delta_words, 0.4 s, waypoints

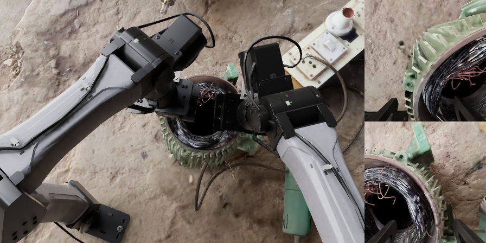R 110 652 220, -13 94 30, 99 16 -5, 76. L -23 656 236, 14 99 5, 97 -13 -19, 75. Camera 815, 0 95 30, 100 0 0

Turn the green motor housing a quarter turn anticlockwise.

R left 1 down 15 away 6 tipaway 2 ccw 1 tipleft 1 close 4 L right 5 down 9 away 6 tipaway 3 tipright 3 close 4
